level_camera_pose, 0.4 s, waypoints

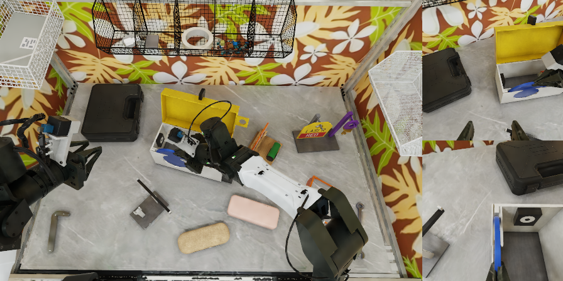R -94 693 310, -81 54 25, 29 -1 96, 5. L -267 515 242, 37 51 77, 90 -1 -43, 34. Camera 834, 1 89 46, 100 -1 0
R476673328419554525529499596005 L433629311537551577590499457034

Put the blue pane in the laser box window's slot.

R477677328420556524529500596000
